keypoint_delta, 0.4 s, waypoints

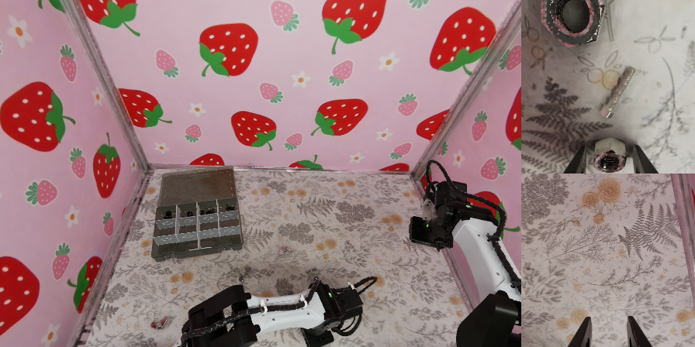R 460 729 398, 9 95 31, 96 0 -28, 31. L 137 875 184, 0 100 0, 33 0 -94, 40. Camera 890, 0 75 67, 100 0 0

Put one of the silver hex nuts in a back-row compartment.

R500500500500499500500499500 L496479499500500542526500465
